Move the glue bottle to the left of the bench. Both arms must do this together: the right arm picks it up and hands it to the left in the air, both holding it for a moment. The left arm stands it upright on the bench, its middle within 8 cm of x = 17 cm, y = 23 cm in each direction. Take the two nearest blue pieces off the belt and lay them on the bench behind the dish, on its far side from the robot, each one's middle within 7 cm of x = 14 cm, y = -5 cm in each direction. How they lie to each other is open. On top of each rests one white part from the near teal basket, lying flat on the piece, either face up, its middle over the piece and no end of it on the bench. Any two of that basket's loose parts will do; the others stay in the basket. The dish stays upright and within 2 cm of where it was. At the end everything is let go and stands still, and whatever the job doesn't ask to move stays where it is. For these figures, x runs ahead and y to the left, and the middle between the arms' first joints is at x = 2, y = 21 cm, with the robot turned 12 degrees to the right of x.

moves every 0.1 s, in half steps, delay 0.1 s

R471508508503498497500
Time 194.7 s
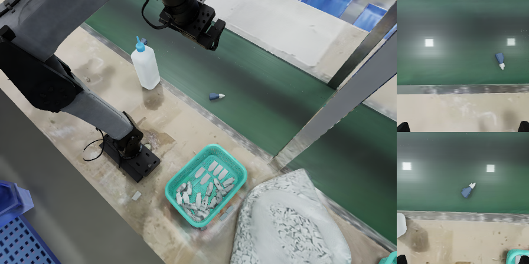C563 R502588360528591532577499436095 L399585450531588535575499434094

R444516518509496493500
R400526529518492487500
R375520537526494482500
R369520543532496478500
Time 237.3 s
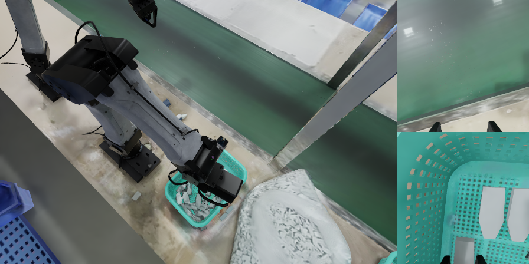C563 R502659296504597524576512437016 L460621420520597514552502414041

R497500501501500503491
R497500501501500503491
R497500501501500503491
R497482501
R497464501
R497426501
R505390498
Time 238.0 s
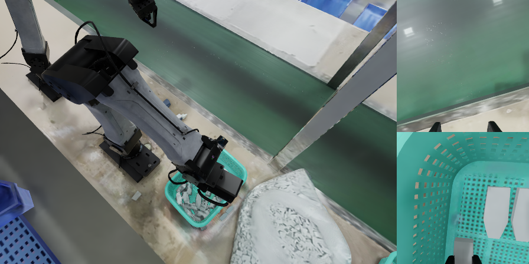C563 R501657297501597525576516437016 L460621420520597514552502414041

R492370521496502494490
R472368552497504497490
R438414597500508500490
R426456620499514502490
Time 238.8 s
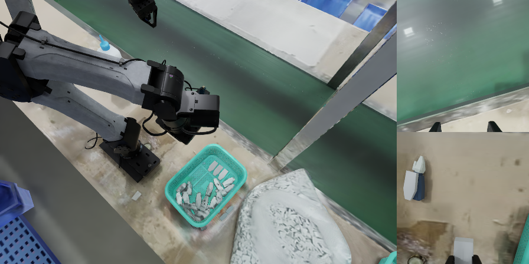C563 R486639327505598521579509440016 L460621420520597514552502414041

R451508610492542493490
R459508611492548488490
R472506603493550485490
R485502597498552482490
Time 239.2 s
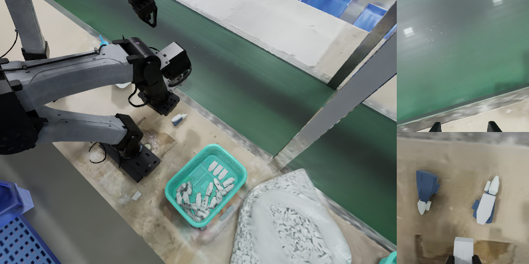C563 R473641344503599515579507439016 L460621420520597514552502414041

R502498580501550481490
R513490575506544479490
R525478558512534479490
R533474544516526480490
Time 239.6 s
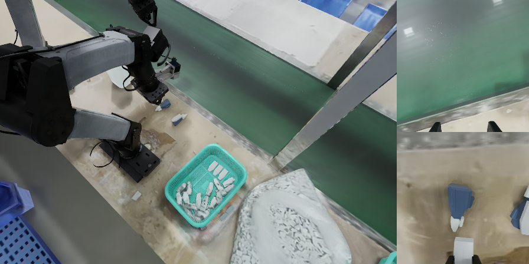C563 R466645354506600506570500429016 L460621420520597514552502414041

R534474528515518482490
R530476522512512485490
R529476519510508485490
R529476519510506485490
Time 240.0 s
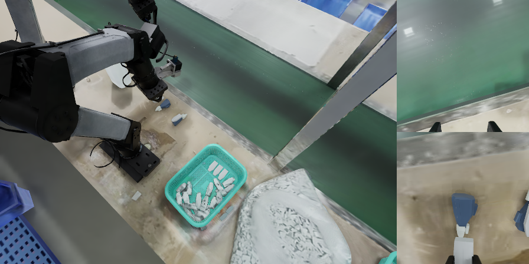C563 R467645356509599507564500423016 L460621420520597514552502414041

R525478518509502486490
R517484513507502492490
R509492505504500495490
R504498501
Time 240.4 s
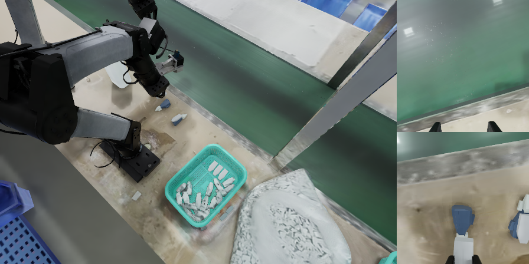C563 R470642358515598511563499422016 L460621420520597514552502414041

hold
hold
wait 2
R501518503499494502490
R506536507499488502490
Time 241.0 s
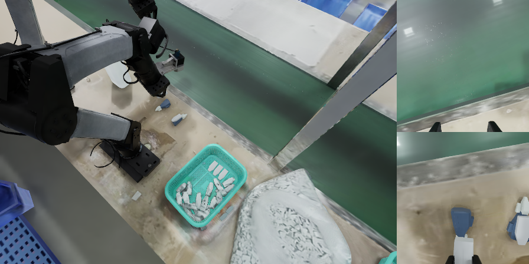C563 R471642359516598512563499422016 L460621420520597514552502414041

R504552506499486502490
R500564504497484503490
R496556505499486504490
R497546507500490504490
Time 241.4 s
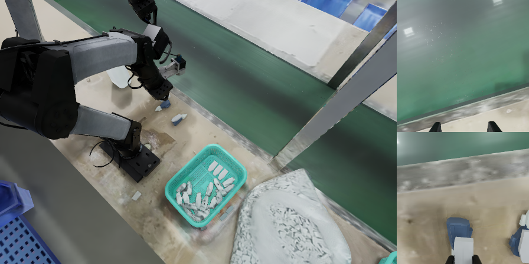C563 R472648359516598512566498425016 L460621420520597514552502414041

R495536507501494503490
R492534504500496504490
R491526501500496504490
R490522498498496506490
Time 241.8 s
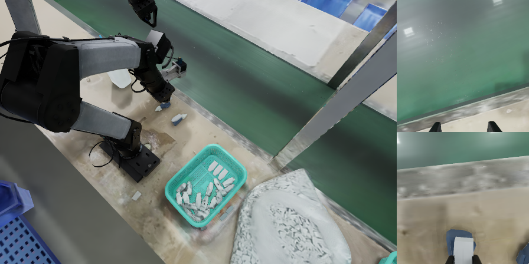C563 R473652360516598513568499426016 L460621420520597514552502414041

R489516496498496506490
R489516494498496506490
R488516493496496505490
R488516491496496505490
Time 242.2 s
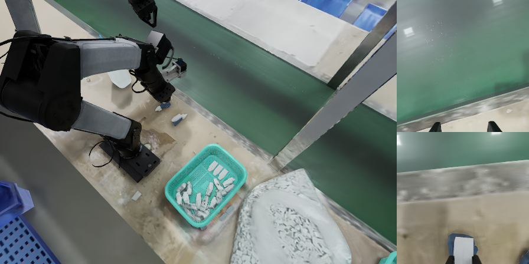C563 R473653361516598514568499427016 L460621420520597514552502414041

R488512491496498505490
R491508495
R494504498
hold
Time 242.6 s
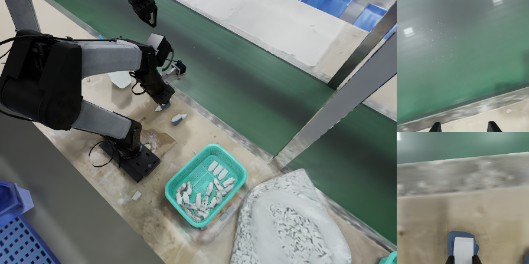C563 R472654360514598513569500427016 L460621420520597514552502414041

hold
hold
hold
R500500500500500500514
R500500500500500500513
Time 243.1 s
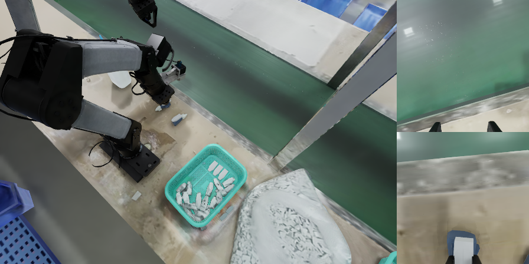C563 R472654360514598513569500427016 L460621420520597514552502414041

R500500500500500500510
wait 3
R500484500
R501466498
R500430494
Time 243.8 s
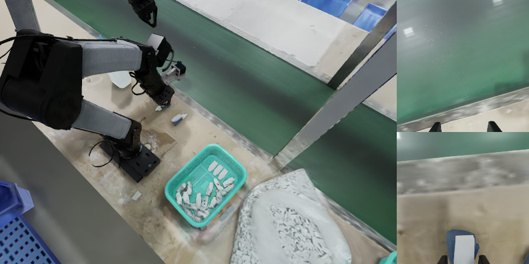C563 R472654359514598512569499427027 L460621420520597514552502414041

R504396495
R504382484
R499390463
R494416449492500504500
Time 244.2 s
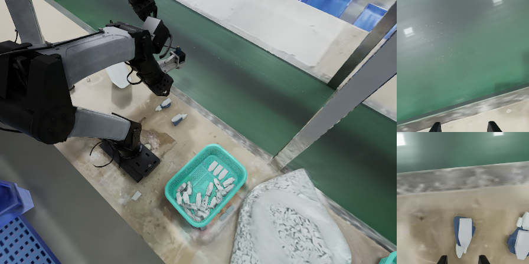C563 R473638360516597517569501427027 L460621420520597514552502414041

R492434448490498505500
R491460460492498504500
R492476476495498502500
R494486487
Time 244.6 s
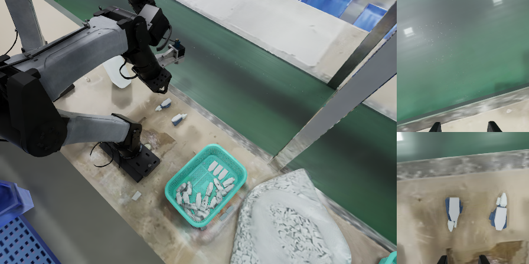C563 R472631354514598513568500427027 L460621420520597514552502414041

R498486495
R501486498
R502484501
R503486503
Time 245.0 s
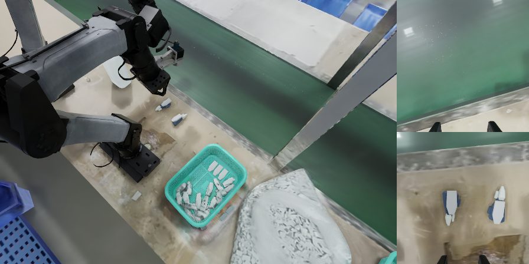C563 R472631353513598512569499427027 L460621420520597514552502414041

R503490503
R502496501
hold
hold
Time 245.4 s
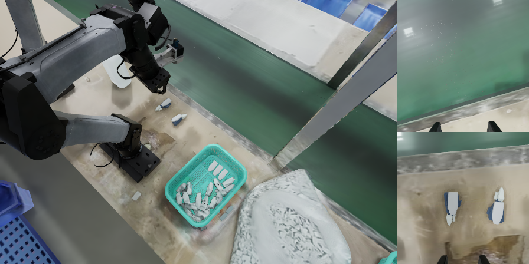C563 R472630353514598513569500428027 L460621420520597514552502414041

hold
hold
hold
hold
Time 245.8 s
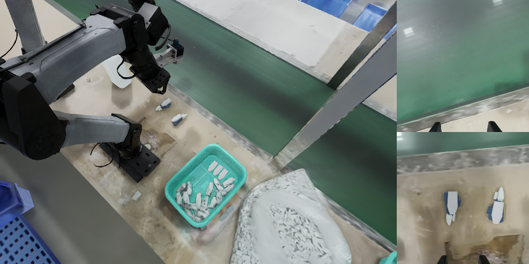C563 R472630353514598513569500427027 L460621420520597514552502414041

hold
hold
hold
hold
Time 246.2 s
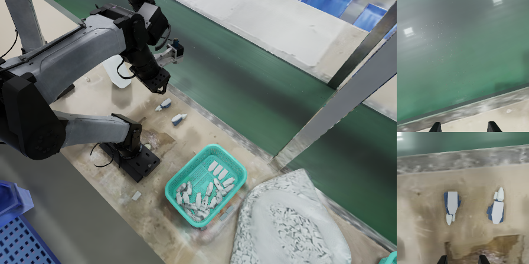C563 R472629353514598513569500427027 L460621420520597514552502414041

hold
hold
hold
hold
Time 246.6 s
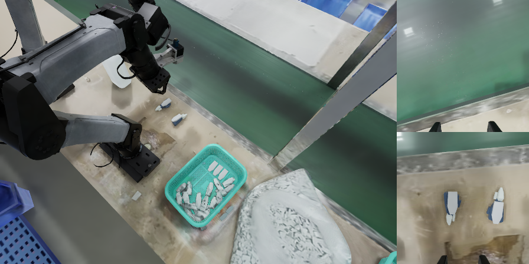C563 R472629353514598513569500427027 L460621420520597514552502414041

done
